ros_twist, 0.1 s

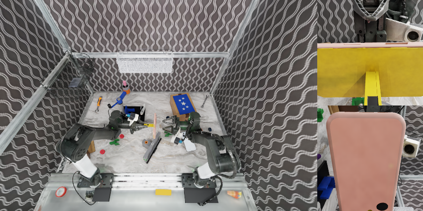R 274 -100 199, 5 100 -3, 0 3 100, 93. L 278 14 189, -4 -100 -4, -100 4 1, 14. Camera -105 -61 883, 62 0 -79, 0 -100 1

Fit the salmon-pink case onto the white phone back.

right_twist: {linear: {x: -0.001, y: 0.003, z: -0.004}, angular: {x: 0.00, y: 0.00, z: 0.00}}
right_gripper: {position: 0.093}
left_twist: {linear: {x: 0.000, y: 0.000, z: 0.000}, angular: {x: 0.00, y: 0.00, z: 0.00}}
left_gripper: {position: 0.000}
